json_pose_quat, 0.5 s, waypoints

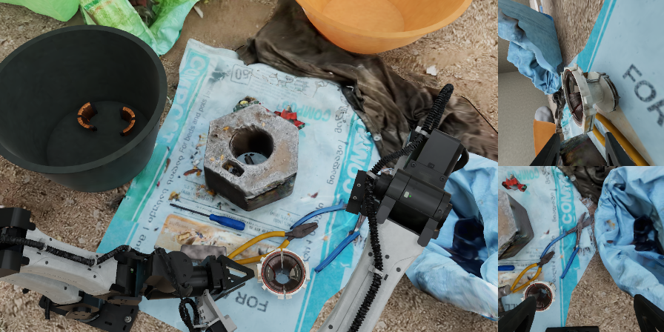R 270 -276 297, 44 -1 -90, -2 -100 0, 94. L 134 -62 81, 45 -79 -42, -20 36 -91, 43. Camera -134 -162 1051, 46 15 -87, 32 -95 0
{"right": {"position": [0.270, -0.276, 0.297], "rotation": [0.002, 0.974, -0.011, 0.228], "gripper": 0.094}, "left": {"position": [0.134, -0.062, 0.081], "rotation": [0.138, -0.213, 0.814, -0.522], "gripper": 0.043}}

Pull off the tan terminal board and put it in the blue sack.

{"left": {"position": [0.150, -0.097, 0.068], "rotation": [0.132, -0.207, 0.814, -0.526], "gripper": 0.042}}
